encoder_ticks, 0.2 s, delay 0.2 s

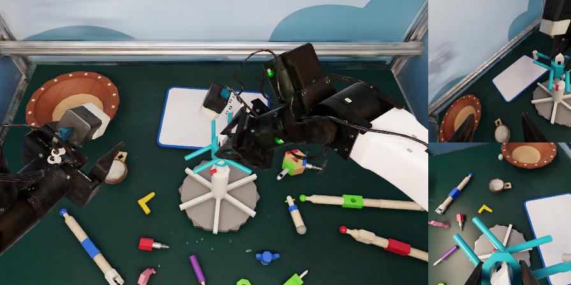R joints 33 91 83 -44 -28 -33, 308 -17 228, 20 68 -71, 96 -27 1, 36. L joints -29 44 52 -25 -3 23, 263 170 320, 86 -42 -30, -51 -76 -40, 55. Camera 4 10 703, 54 -1 -84, -1 -100 1
2419,3087,2995,1542,1730,1673,36,1715,2546,2638,1759,2014,2314,55

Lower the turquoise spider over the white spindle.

2420,3087,2936,1607,1729,1674,0,1715,2546,2638,1759,2014,2314,55
